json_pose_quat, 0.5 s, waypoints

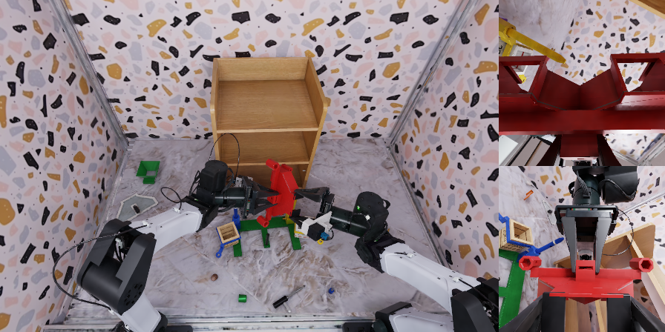R 283 -79 226, 44 89 -11, 47 -12 88, 76. L 311 -17 219, 11 -97 -20, 47 -12 88, 26. Camera -127 69 883, 64 -3 -77, -2 -100 2
{"right": {"position": [0.283, -0.079, 0.226], "rotation": [0.012, -0.341, -0.664, -0.666], "gripper": 0.076}, "left": {"position": [0.311, -0.017, 0.219], "rotation": [0.624, 0.741, 0.220, -0.111], "gripper": 0.026}}

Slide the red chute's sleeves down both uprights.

{"right": {"position": [0.283, -0.080, 0.225], "gripper": 0.063}, "left": {"position": [0.310, -0.016, 0.218], "rotation": [0.624, 0.742, 0.219, -0.112], "gripper": 0.048}}
